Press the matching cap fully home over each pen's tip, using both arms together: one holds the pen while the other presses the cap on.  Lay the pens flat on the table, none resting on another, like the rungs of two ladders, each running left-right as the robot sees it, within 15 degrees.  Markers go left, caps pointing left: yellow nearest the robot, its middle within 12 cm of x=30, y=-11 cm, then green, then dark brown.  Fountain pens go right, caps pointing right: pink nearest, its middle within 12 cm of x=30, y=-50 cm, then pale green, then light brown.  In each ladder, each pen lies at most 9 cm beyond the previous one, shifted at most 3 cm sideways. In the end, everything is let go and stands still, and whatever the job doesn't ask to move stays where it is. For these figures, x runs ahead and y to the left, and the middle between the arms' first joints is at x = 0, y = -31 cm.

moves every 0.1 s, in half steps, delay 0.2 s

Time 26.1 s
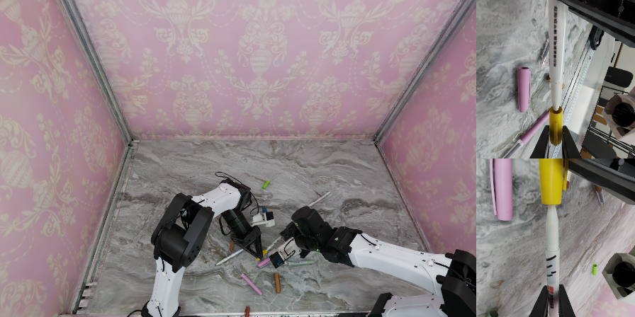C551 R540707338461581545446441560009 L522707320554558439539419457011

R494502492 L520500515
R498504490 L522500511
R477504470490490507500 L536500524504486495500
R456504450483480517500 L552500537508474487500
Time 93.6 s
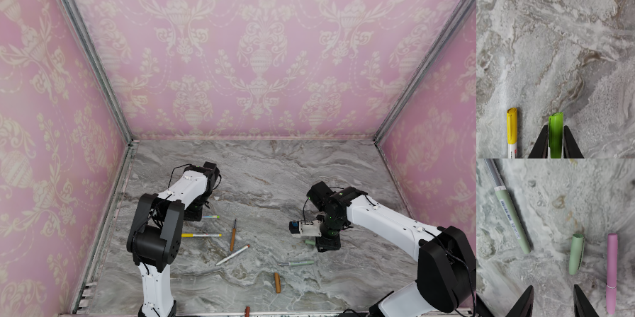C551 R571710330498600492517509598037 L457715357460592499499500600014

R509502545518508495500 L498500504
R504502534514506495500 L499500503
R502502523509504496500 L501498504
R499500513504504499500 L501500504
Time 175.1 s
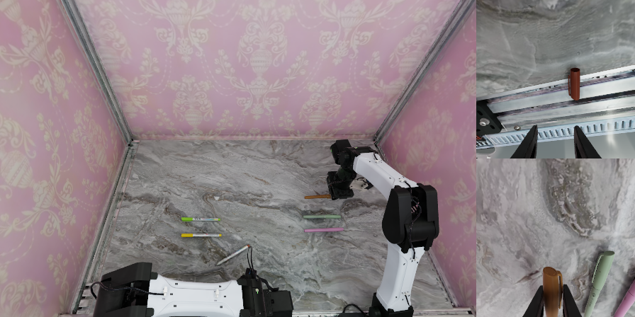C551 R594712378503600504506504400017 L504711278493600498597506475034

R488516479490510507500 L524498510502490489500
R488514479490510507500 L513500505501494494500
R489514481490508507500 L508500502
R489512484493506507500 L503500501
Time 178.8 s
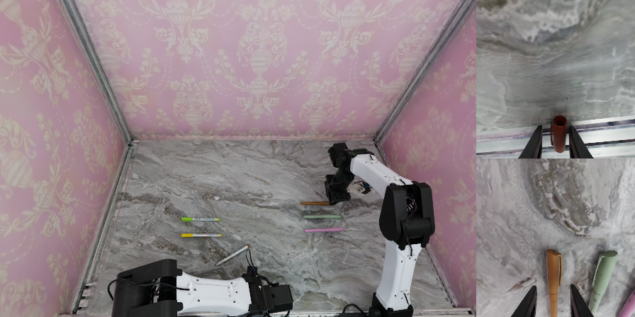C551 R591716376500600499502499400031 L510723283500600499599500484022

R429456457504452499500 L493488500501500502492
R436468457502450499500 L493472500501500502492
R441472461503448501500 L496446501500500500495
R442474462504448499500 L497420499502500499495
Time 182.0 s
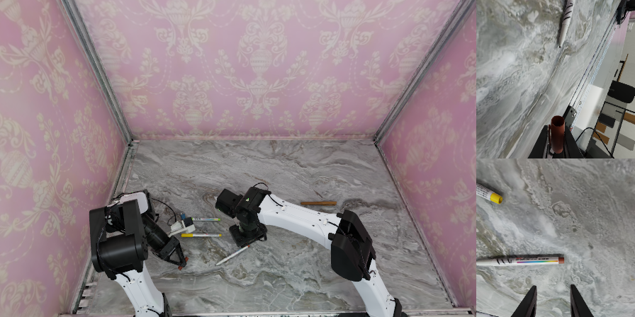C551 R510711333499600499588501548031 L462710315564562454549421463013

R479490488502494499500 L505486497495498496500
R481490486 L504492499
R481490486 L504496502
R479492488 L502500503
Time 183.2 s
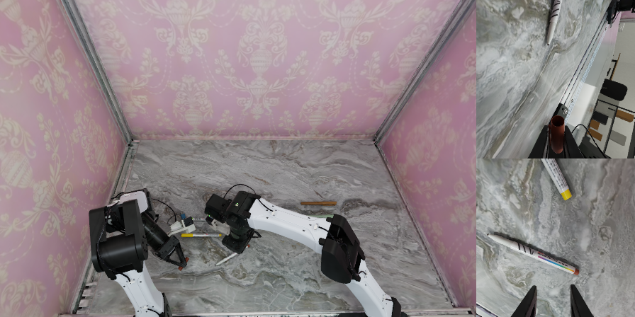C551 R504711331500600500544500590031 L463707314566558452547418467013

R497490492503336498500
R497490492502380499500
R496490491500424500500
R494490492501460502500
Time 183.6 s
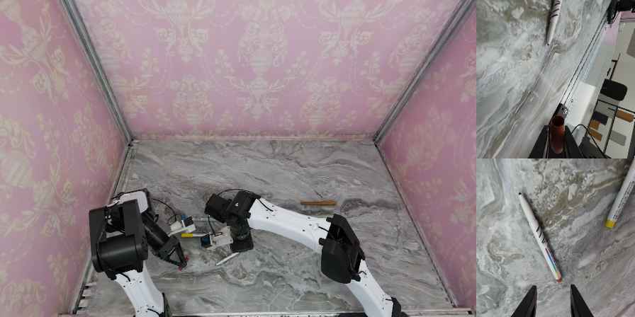C551 R504711331501600501472499596031 L463707314566558452547418467013

R494490492501478502500
R494490492501488502500
R494490492500492500500
R495490493
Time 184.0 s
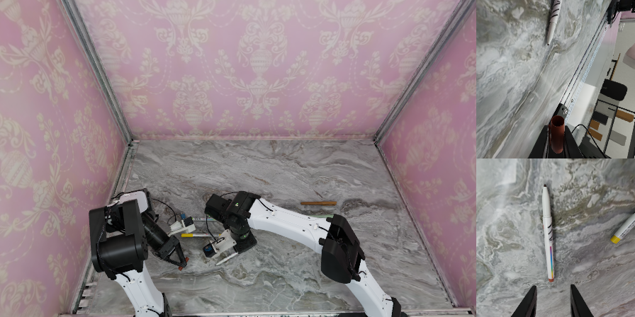C551 R504711331501600501451499587031 L463707314566558452547418467013

R498490497
R501496497
hold
hold
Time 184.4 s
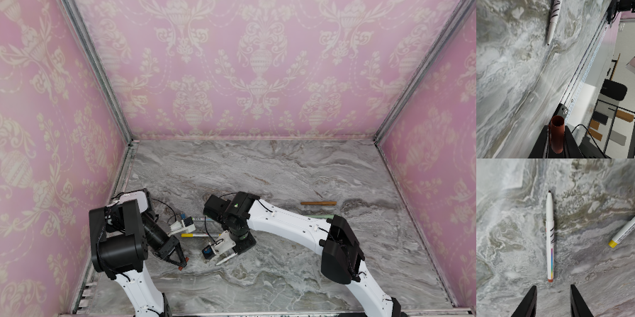C551 R503710330500600501448499585031 L463707314566558452547418467013

hold
hold
hold
hold
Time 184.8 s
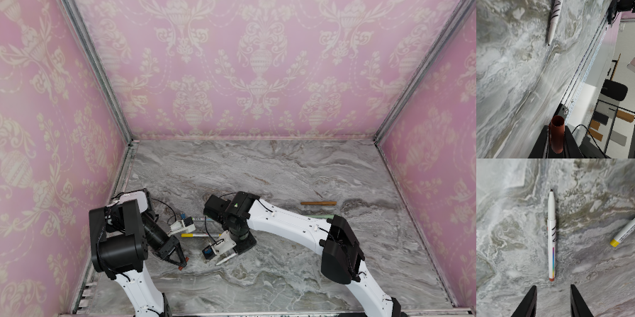C551 R504710330501600501448499585031 L463707314566558452547419466013

R496514498500502500500
R493528493499504503500
R489548491
R488564489498504501500
R487562495
R487560499
R493554500
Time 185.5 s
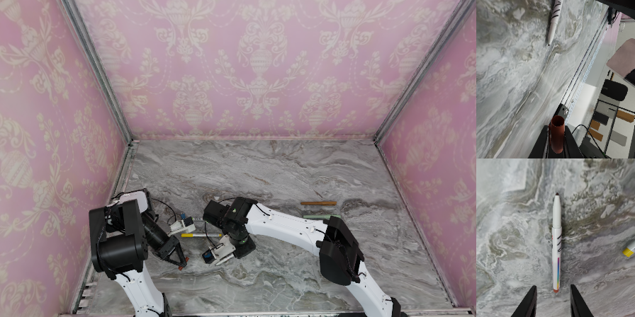C551 R504715328501600501449500586031 L463707314566558452547419466013

R493546500
R493534500
R494528499
R497524499
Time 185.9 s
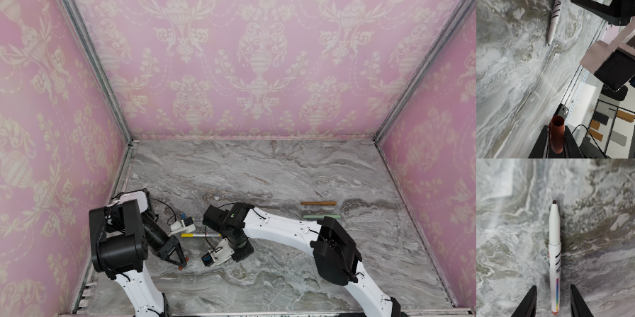C551 R503721328501600501449500586031 L463707314566558452547419466013

R501524497
R502524496
R502522496
R502518496499502498494
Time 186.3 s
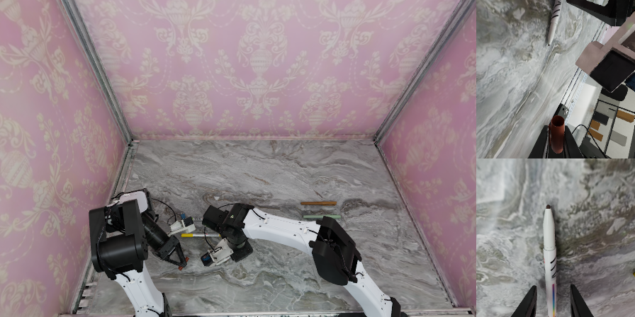C551 R502722328500600502450498586031 L463707314566558452547419466013

R502518496499502498494
R502514496499502498487
R501508497497500499487
R498500501500500500488
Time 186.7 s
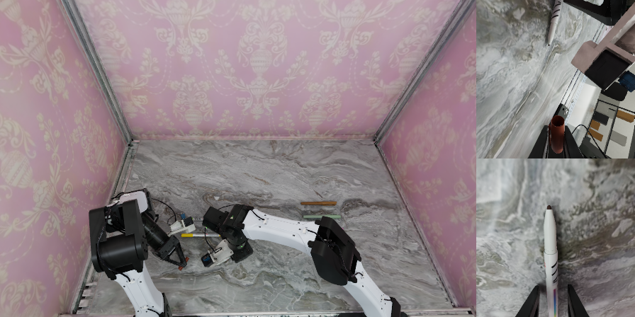C551 R502723328500600501450499587023 L463707314566558452547419466013

R498496504501500502491
R498482504501500502493
R498466504501500502494
R498440504501500502495 L514500500
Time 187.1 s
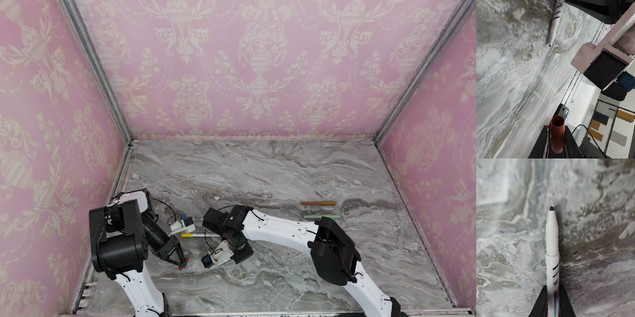C551 R503723327501600500450500587010 L463707314566558452547419466013

R498414504501500502495 L529500499
R514408513509492506504 L553500502499498498500
R531414517515484507500 L574500505497498495500
R551428528522474511500 L583500508494496492500
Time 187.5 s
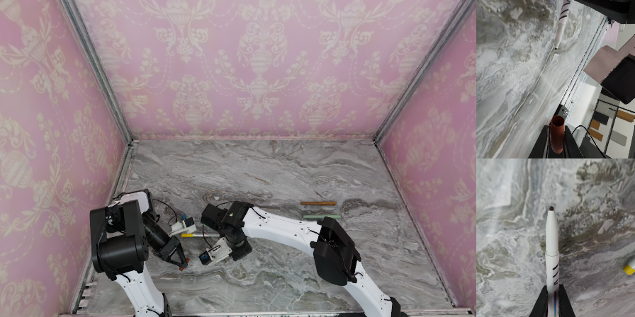C551 R500718328499600501450498587009 L465708314565558452547419466013

R551424545531466520500 L587500510492492489500
R546432563536462531500 L588500512491490487500
R537440574540460536500 L591500512488490486500
R531450576541458538500 L592500514487490485500
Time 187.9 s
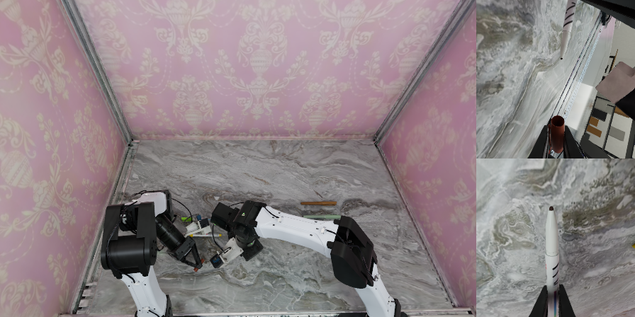C551 R510713328498600506440494580009 L477707313566555448543417466013

R524454576540456540500 L592502514485488486500
R517454571536460538500 L589504519485488486500
R511452561532466536500 L581502522488488486500
R499448552527472532500 L569502525489490488500
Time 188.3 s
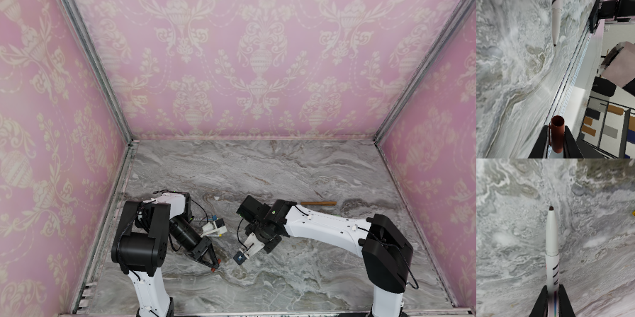C551 R520713336485598516429478567009 L489707312569549446538413470013

R484450530520480525500 L559502529493490490500
R475450517516486520500 L551502531494492492500
R473452507513490515500 L544502525495492493500
R480456502512494514500 L539504524495494493500
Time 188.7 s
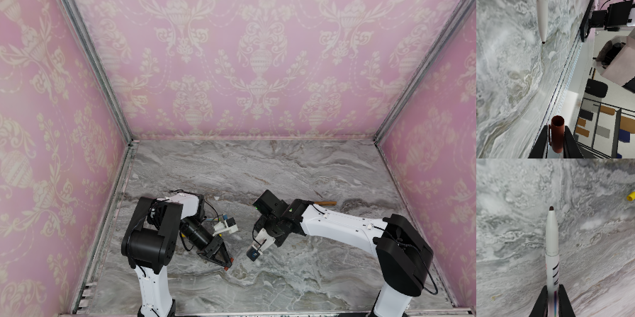C551 R524713341474594521425467558009 L498707314572543445535410474013

R482456498509496513500 L534504520497494495500
R484456501509496513500 L532504524497494495500
R486456505509498513500 L527504525498496497500
R487456506509498513500 L527504528
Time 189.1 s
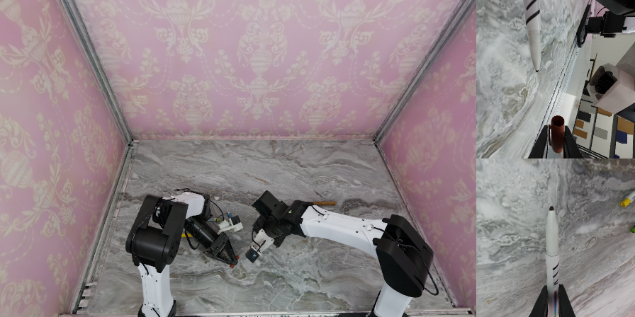C551 R522713341473594521424465556009 L502707315573542446534409476013

R487456506508498511500 L524504525
R487456506508498511500 L520504518
R487454506508498511500 L515504514
R487460506508498511500 L514506513
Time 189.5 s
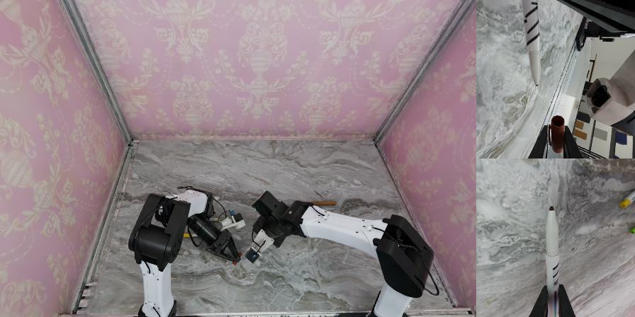C551 R522713341472594522425465555009 L504707317573542446534409476013

R489472505506498508500 L514506513
R492488506 L514506513
R495498503 L512504511
R497498502 L509502506
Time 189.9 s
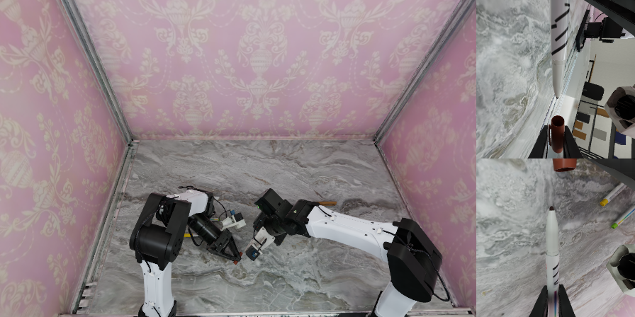C551 R521707341468591524426460554009 L505707318573541446534409477013

R497498502 L505500504
R497498502
R497500502
hold
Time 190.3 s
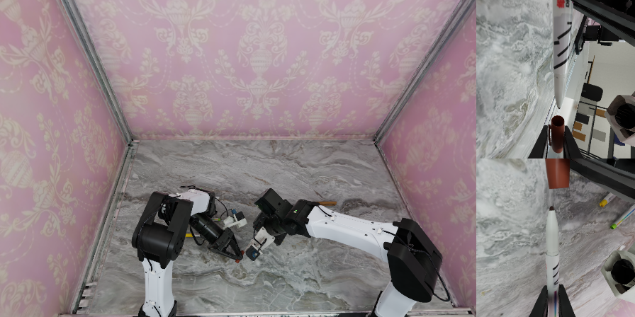C551 R521707341467591524426459553009 L506707319574540447533408477013

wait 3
R497502499
R497502499 L501500497
R494502495
R493506490
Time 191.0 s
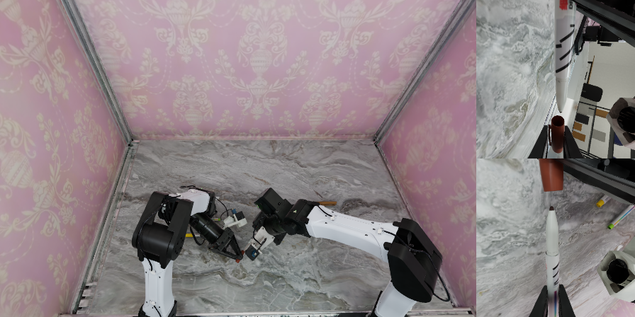C551 R520707341467591525426458553009 L506707319574540447533408477013

R495506489
R496506491
R496506491
R496506491
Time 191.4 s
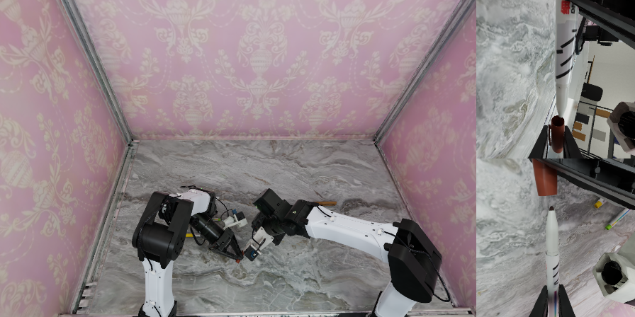C551 R520706341467591526426458552009 L507707319574540446533408477013

R496506491
R496506491
R497506492
R497506492
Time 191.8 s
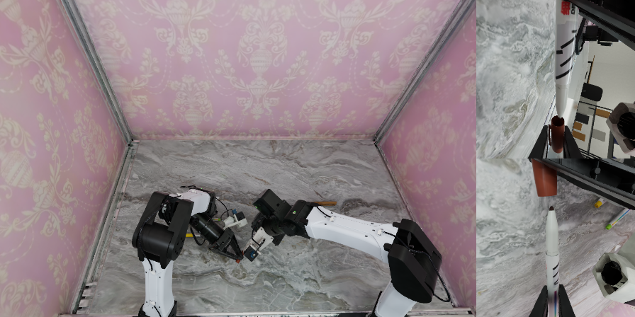C551 R520706341467591526426458553009 L507707319574540446533408477013

R498504494
hold
hold
hold
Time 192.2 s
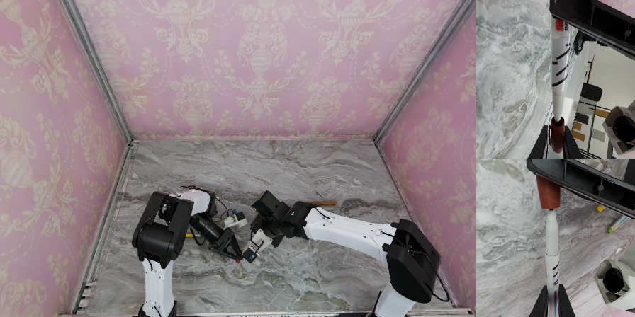C551 R519707340467591525426459553009 L507707319574540446533408478013

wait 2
R500500500
R498500497
R494500492
R492500489
R487500485 L502502503
R484500480 L505500507
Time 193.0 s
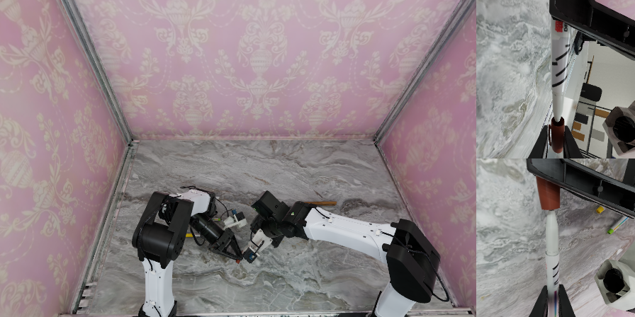C551 R519707339467591524426459553009 L507707319574540446533408478013

R484498480 L508500511
R482498478 L513500518
R469498458489494508500 L528498544508486494500
R455498441478490518500 L543498570512470489500
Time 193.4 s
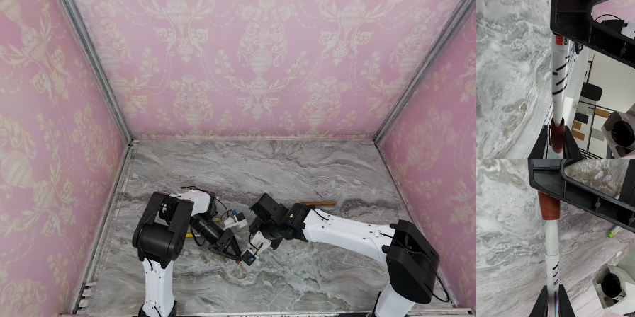C551 R518707338468591524425459552009 L507708318574540446534408478013

R444498427467486526500 L557498589519456485500
R431492411460482533500 L565492601522450480500
R428484414461482535500 L560486600521458478500
R426476418466482536500 L551478598521470474500
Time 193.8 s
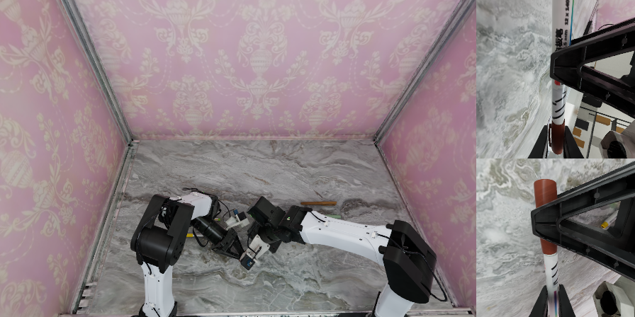C551 R517709335468593520424462553009 L510710320576544452539410480014

R421468414467482537500 L545472596522478472500
R417466409467480537500 L537472589525484473500
R428466424477484530500 L521472566523496477500
R440466442485488525500 L506474547520508479500
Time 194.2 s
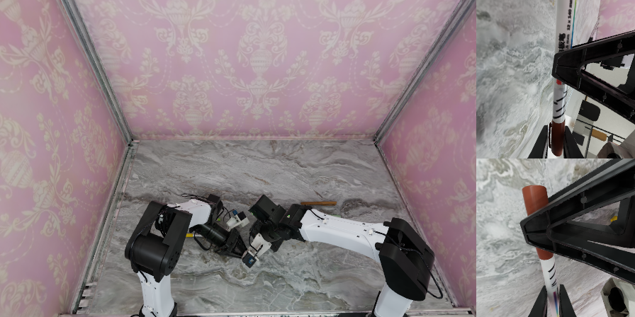C551 R519711336470593519424464555010 L512711321580544459542410486014

R450466457494492519500 L496474532515516483500
R461468471500492514500 L490476521514520485500
R470470477505494511500 L488480511513520486500
R474472479504492509500 L494484509513516486500
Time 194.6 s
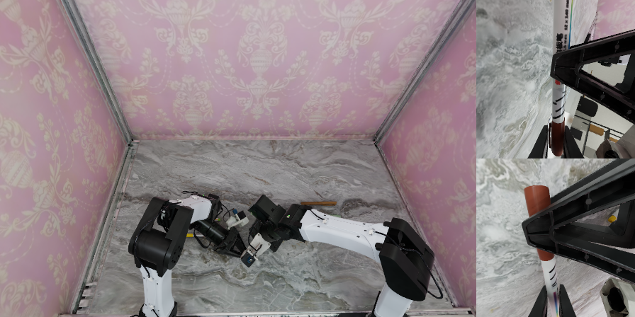C551 R518711336469593520426464557010 L511710322579542454540410486014

R483474490507494507500 L496488505511514488500
R489476498509496503500 L497490502510514490500
R493478505513498501500 L496492498509514492500
R500480510514498500500 L494494495507516493500
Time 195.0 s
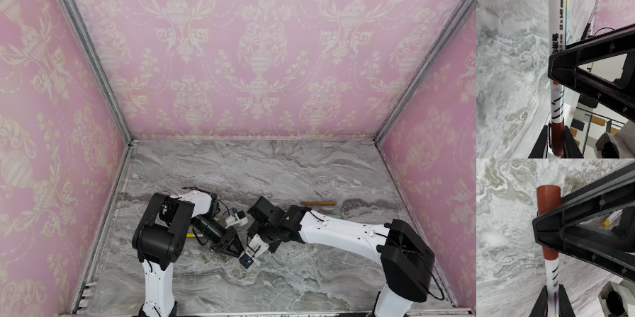C551 R517710335468593520426462556009 L509708321576541450538409483013

R506482515515500497500 L492496491505516494500
R509484520517500496500 L489496488504516495500
R513484525520502494500 L489496484501516497500
R514484524518502495500 L489496484502516499500
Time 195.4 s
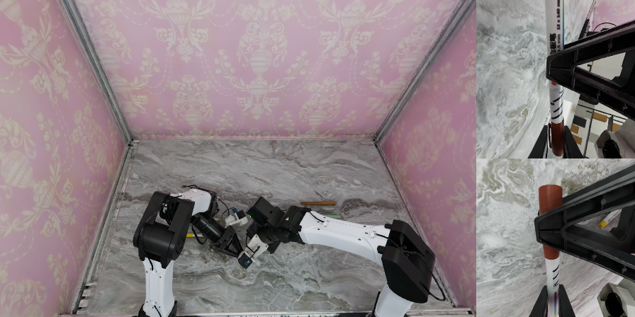C551 R516709335468592521427462556009 L508708321575540448536409480013

R514486524517500493500 L491498484502514499500
R513486522517500493500 L493498486500512500500
R515486521517500493500 L494498485498512501500
R513486522515500494500 L494496485498512501500
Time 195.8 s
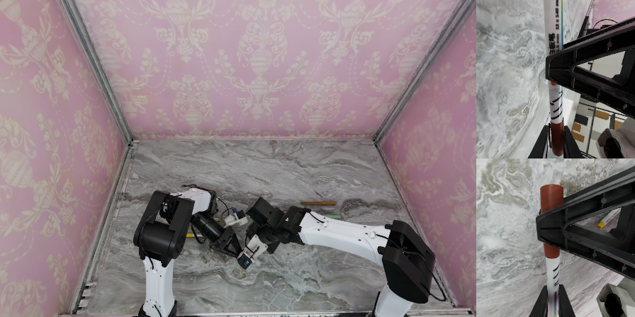C551 R516709335467592521427461556009 L507708321574540447534409478013

R514486524515500494500 L494496485498512501500
R514488520515500494500 L494498485496510501500
R513492518513500494500 L493500483496508501500
R511496516511500495500 L493502483495506503500
